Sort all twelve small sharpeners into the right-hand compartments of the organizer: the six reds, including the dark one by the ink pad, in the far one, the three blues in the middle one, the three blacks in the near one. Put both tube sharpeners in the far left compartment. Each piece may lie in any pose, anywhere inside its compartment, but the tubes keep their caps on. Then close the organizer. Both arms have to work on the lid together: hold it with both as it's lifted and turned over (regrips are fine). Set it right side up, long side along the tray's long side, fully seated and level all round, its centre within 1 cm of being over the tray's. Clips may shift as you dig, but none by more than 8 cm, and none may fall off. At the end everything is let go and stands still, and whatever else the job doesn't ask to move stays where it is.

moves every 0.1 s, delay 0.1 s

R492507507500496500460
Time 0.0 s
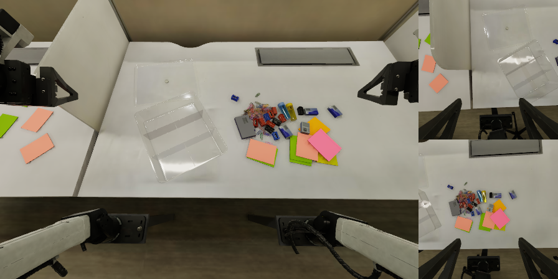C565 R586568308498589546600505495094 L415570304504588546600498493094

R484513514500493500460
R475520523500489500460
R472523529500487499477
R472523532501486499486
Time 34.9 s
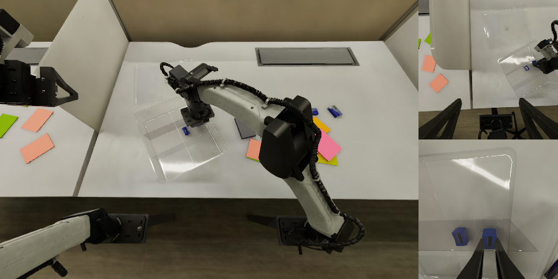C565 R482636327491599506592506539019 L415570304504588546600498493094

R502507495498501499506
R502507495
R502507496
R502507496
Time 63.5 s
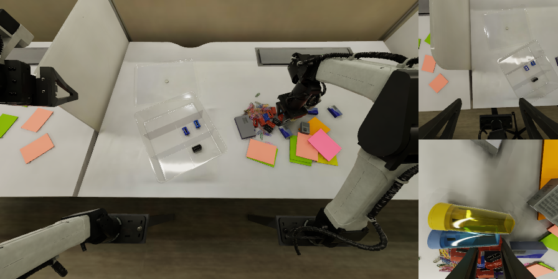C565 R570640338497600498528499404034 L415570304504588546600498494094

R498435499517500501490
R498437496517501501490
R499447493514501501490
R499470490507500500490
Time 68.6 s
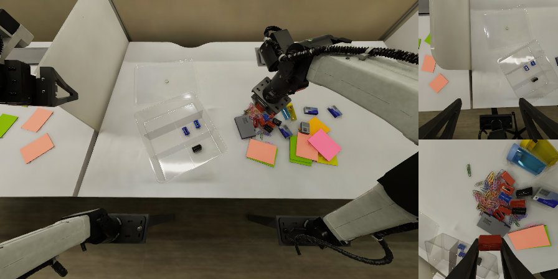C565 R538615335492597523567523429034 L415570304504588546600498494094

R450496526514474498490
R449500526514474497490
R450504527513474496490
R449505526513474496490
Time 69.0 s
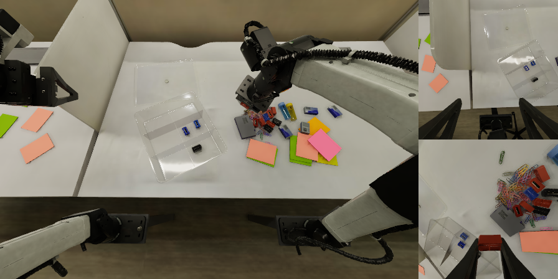C565 R524612335486595529582527450034 L415570304504588546600498494094

R448503527513474497490
R447502527514474497490
R446502526514474498490
R446503525514474498490
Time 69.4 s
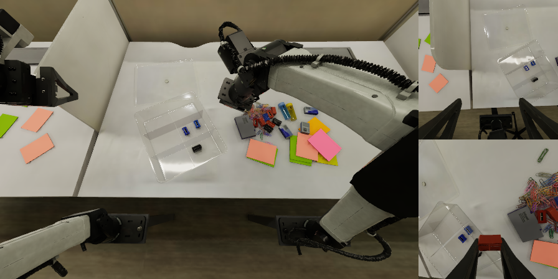C565 R509613336481593532593527474034 L415570304504588546600498494094

R446503524514473498490
R444503525514473498490
R443503524513473498490
R442504523513473498490
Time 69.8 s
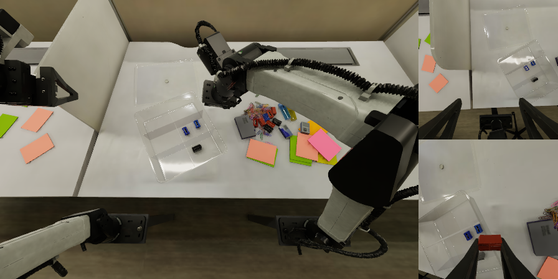C565 R495613338476591534597525501034 L415570304504588546600498494094

R442504520512472498490
R443507518511473498490
R443509515510474498490
R455512510507479498490
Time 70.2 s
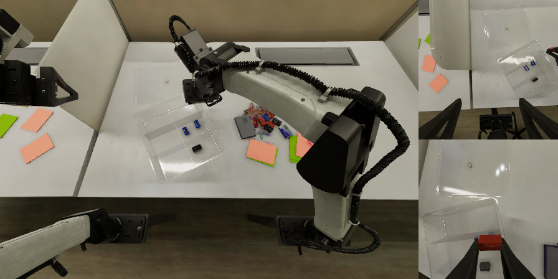C565 R479612341469587537594522527034 L415570304504588546600498494094

R458521507504481497490
R458527507503481497490
R464526508502485498490
R472539504499487496490
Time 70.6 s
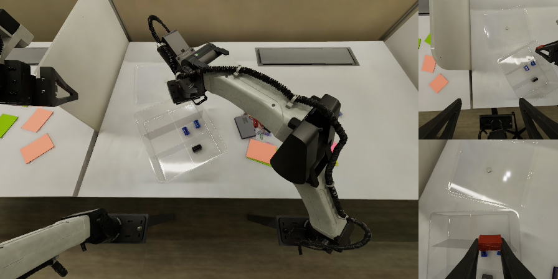C565 R468613343465586538589517543034 L415570304504588546600498494094

R480549501496490495490
R483546502496492496490
R487550501495494496490
R490548500495495497490
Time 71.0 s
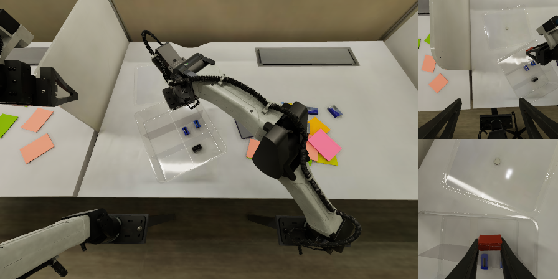C565 R464623343468589533587513548034 L415570304504588546600498494094

R490544501496495498490
R490536501497496499490
R490533502498496500490
R490531502498496500490
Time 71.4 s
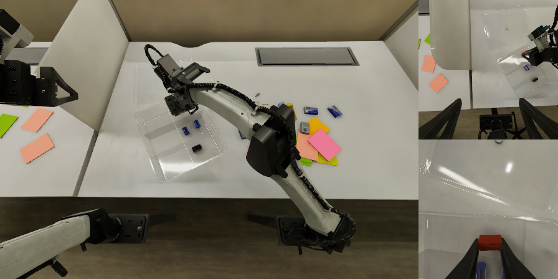C565 R464632343472591529587511548034 L415570304504588546600498494094

R490529502498496500490
R489529502498496500490
R490519502499496501490
R490506502501496503490
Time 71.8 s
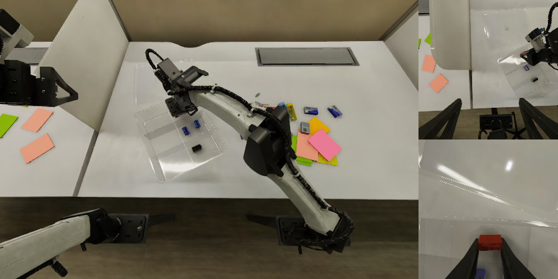C565 R464635343473592528587511548034 L415570304504588546600498494094

R490504502501496503490
R489504502501496503490
R489504503501496504490
R489504503501496504490
R489504503501496504490
R489504503501496503490
R489504503501496503490
R490503503502497503490
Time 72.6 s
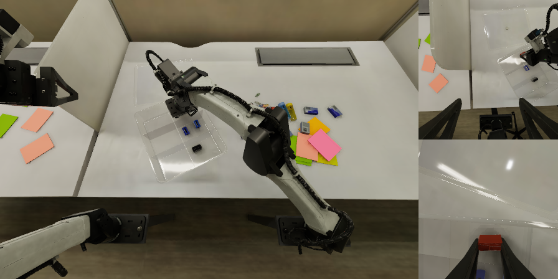C565 R464635343472592528587511549034 L415570304504588546600498494094

R492508502501497502490
R493510501500497502490
R493508502501498502490
R492507503501498502490
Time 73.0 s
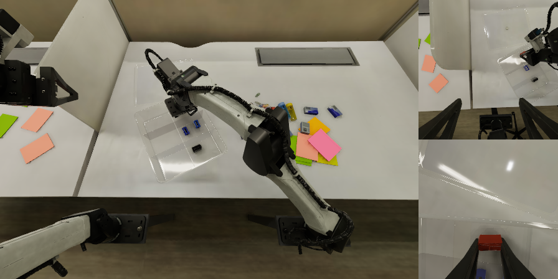C565 R463635343472592528586511549034 L415570304504588546600498494094

R491505503501498503490
R491504504502498503490
R491504504502498503490
R491504504501498503514
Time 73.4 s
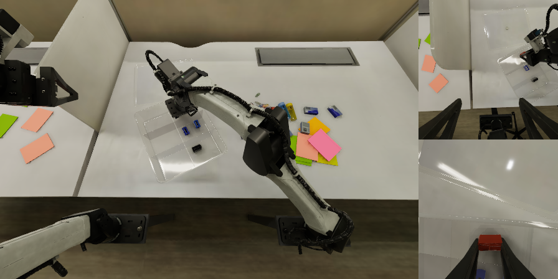C565 R464635342472592527586511549034 L415570304504588546600498494094

R491504504502498503509
R491503504502498503506
R491504504501498503500
R491504504501498503500
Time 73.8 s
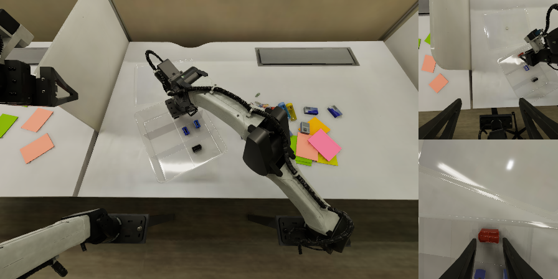C565 R464635342472592527586511549043 L415570304504588546600498494094

R491504504502498503500
R491504504502498503500
R491495504503498503500
R491485504504498503500
R491467504506498506500
R491450504508498508500
R497438503509498509500
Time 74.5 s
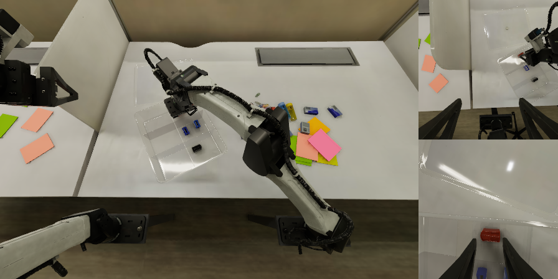C565 R463633342471591528586512550043 L415570304504588546600498494094

R501428502510498509500
R515438501508496505485
R526454502506495500485
R526477502503496498491
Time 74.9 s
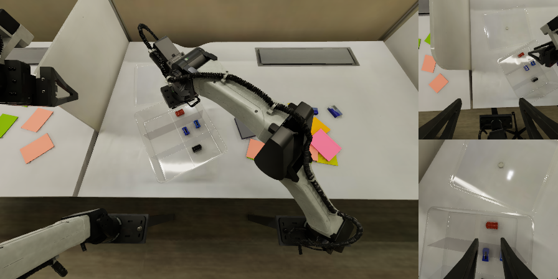C565 R465615341466588534584513552032 L415570304504588546600498494094

R532492504501496495500
R539501503500496493500
R544501502500495492500
R545494502501494493500
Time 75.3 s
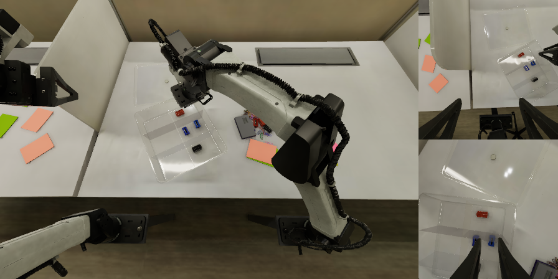C565 R476615339472591530583507555028 L415570304504588546600498494094

R543488504503493494500
R543489503503493494500
R529491504503494497500
R530494504502494496500
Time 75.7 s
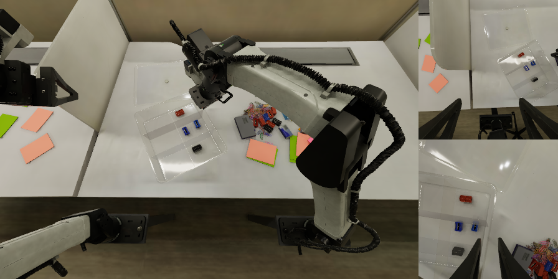C565 R490614338479594527581501558028 L415570304504588546600498494094

R533497503502494496500
R541498501501494494500
R531495504502495497500
R530493506503495497500
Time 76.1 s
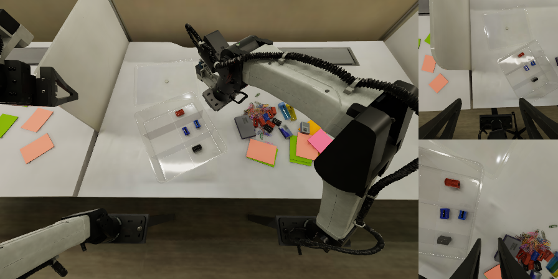C565 R501616336484596525579497562028 L415570304504588546600498494094

R534495503502494496500
R541498501501493495500
R531496504502495497500
R532496504502495497500
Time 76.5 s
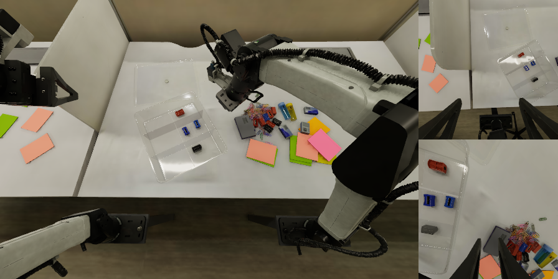C565 R512616335488597523576494565028 L415570304504588546600498494094

R534498502501494496500
R541500499500493495500
R531498502501494497500
R533498502501494497500
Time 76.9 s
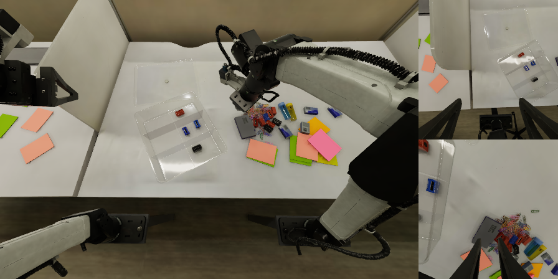C565 R524617335491597521573492568028 L415570304504588546600498494094

R535499500501494497500
R542502498500493496500
R531499501501495497500
R532499503501495497500
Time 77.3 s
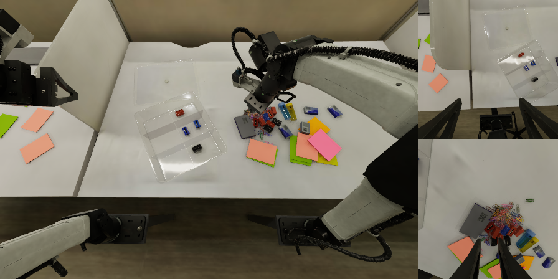C565 R535618333495598518570490571028 L415570304504588546600498494094

R534500502501494497500
R541502498500493496500
R532500501501495497500
R532503502500495497500
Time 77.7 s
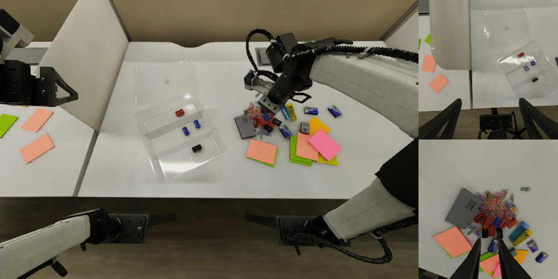C565 R547619332498599516567489573028 L415570304504588546600498494094

R531507502499494497500
R531509500498494497500
R529513501497496498500
R521514502497496498500
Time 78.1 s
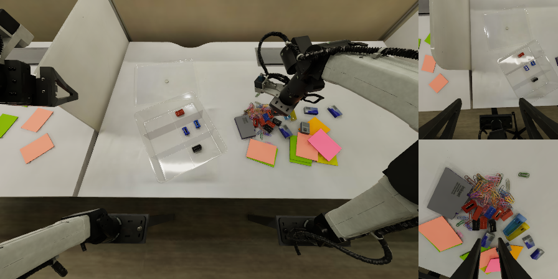C565 R556621332500599513564490576028 L415570304504588546600498494094

R515516502496496499500
R512519501496497499500
R511519501495498499500
R510522501495499499500
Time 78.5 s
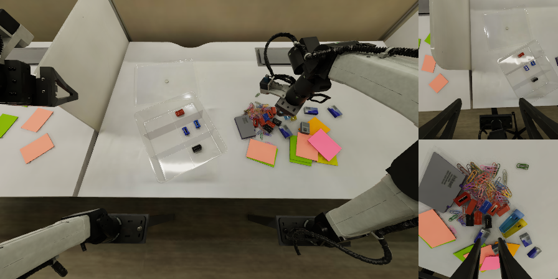C565 R560622332501599512562490577028 L415570304504588546600498494094

R508523502495499499500
R507523502495499499500
R508524502494499499500
R508524502494500499500
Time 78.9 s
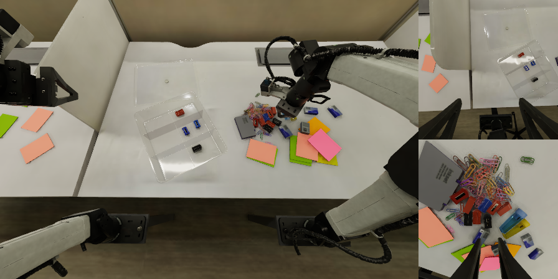C565 R562625331502600510562491578028 L415570304504588546600498494094

R507522502495500499500
R506517503497500500500
R504513504
R504513503
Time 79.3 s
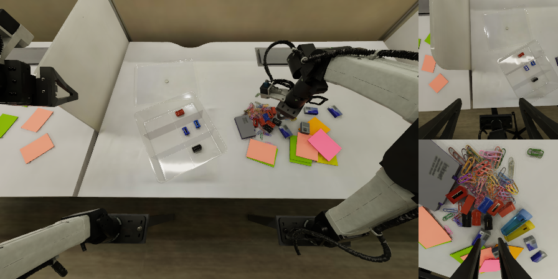C565 R563627331502600507562493578028 L415570304504588546600498494094

R504513503
R504513503
R505513503
R505513503
R504513503
R504513503
R504513503
R504513503
R504513503
R503512503
R502508502
R500503501
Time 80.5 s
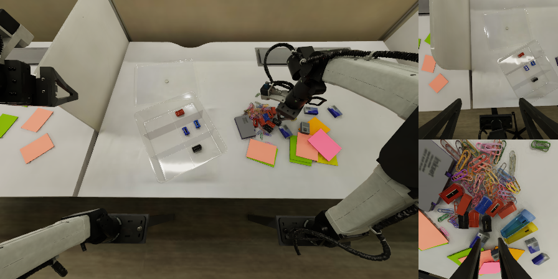C565 R564630331503600505562494578028 L415570304504588546600498494094

hold
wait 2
R503508499497498499500
R506515497495496499500
R506514497495496499500
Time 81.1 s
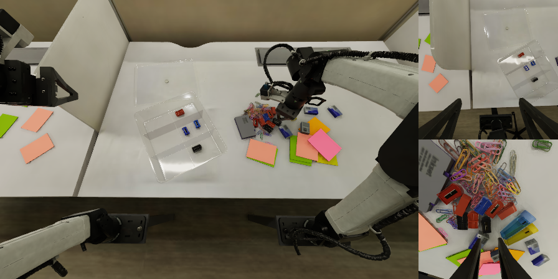C565 R564631331503600504561495579028 L415570304504588546600498494094

R505514497496497499500
R503512498496499499500
R502513498496500500500
R501513498496500500500
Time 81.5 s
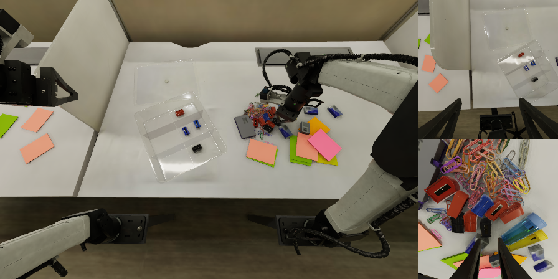C565 R565635331504600500559498581028 L415570304504588546600498494094

R501511500497500500500
R500509502
R500509502498500500500
R500509502497500500500
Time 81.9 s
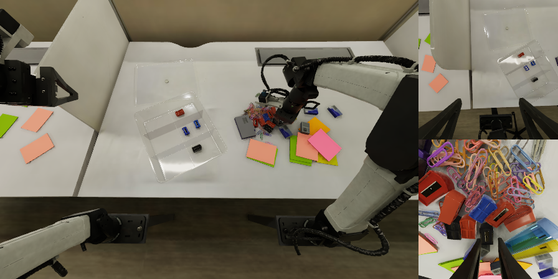C565 R566639330504600497559500581028 L415570304504588546600498494094

R500505502
R500501503
R500500503
R500500503
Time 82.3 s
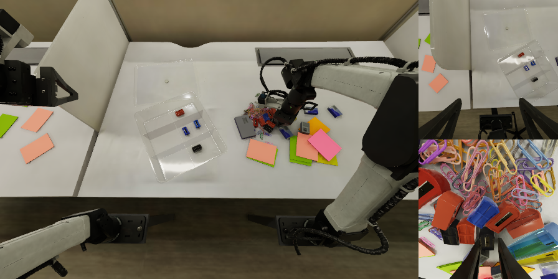C565 R566640330504600495559501581028 L415570304504588546600498494094

R500500503
R500500503
R500500503
hold
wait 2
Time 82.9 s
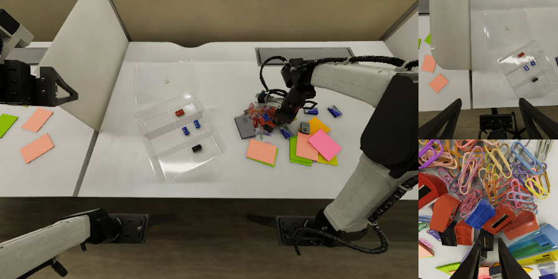C565 R566640331504600495559501581028 L415570304504588546600498494094

hold
hold
hold
R500500498500500500481
R500500498500500500481
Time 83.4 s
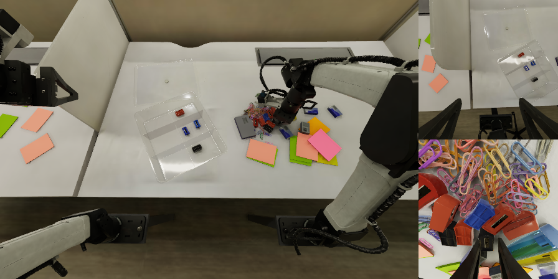C565 R566640331504600495559501581023 L415570304504588546600498494094

R500500498500500500490
R500500498500500500492
R500500498500500500492
R500500498500500500491
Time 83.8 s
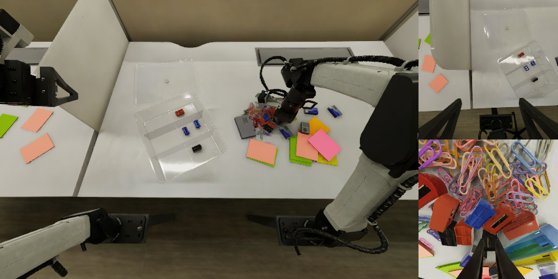C565 R566640331504600495559502581018 L415570304504588546600498494094

R500483499505500500490
R500466499509500501490
R500450500514500501490
R499435503519500502490
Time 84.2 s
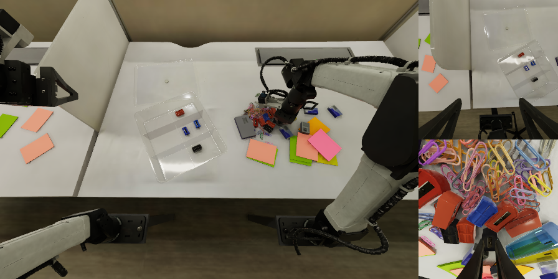C565 R566639330504600496559501581018 L415570304504588546600498494094

R499435503520500502490
R500444500517500501490
R500465499510500501490
R500481499506500500490
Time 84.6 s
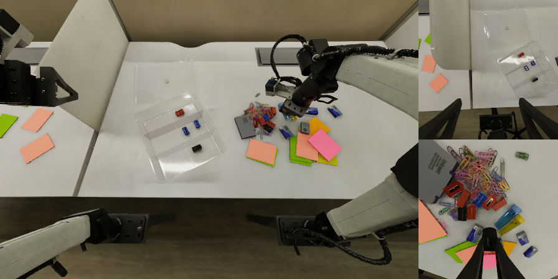C565 R566622332502599513559488580018 L415570304504588546600498494094

R500488498503500500490
R500489498503500500490
R500489498503500500490
R500489498503500500490
R500489498503500500490
R500489498503500500490
R500489498503500500490
R500490499503500500490
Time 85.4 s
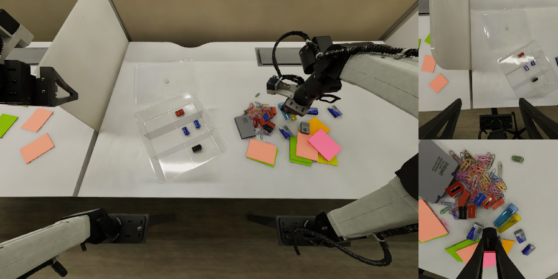C565 R566621332502599515559487580018 L415570304504588546600498494094

R500494500
hold
hold
hold
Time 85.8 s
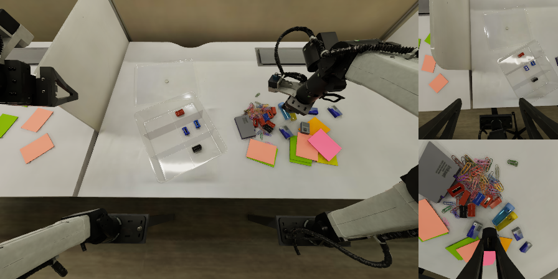C565 R566618331502598518559485579018 L415570304504588546600498494094

hold
R489498496499502501490
R479495492499503502490
R467491488498506503490
R458488485499508504490
R460486486499510504490
R461487487499512505490
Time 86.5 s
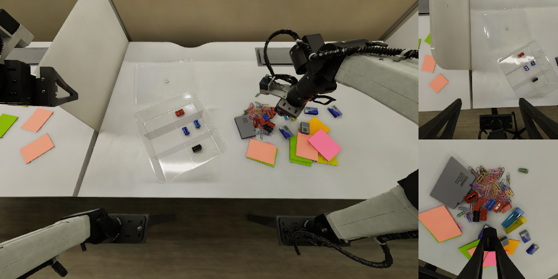C565 R556617327500599515561488578018 L415570304504588546600498494094

R461488488499514505490
R458488489500514506490
R455488490501514506490
R454489491501515507490
